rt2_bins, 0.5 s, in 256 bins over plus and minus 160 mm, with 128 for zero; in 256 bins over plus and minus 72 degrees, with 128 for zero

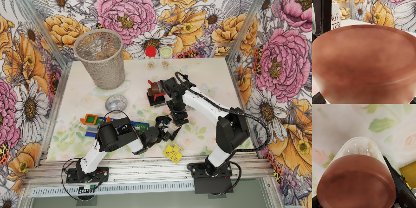R 246 -140 117, 0 2 -100, -97 -26 0, 95. L 245 -133 50, 63 -76 -16, -77 -64 -1, 95. Camera -155 -19 937, 51 -2 -86, -4 -100 0

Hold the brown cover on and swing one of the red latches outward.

0 138 131 166 128 122 147 14 105 156 149 131 128 126 0
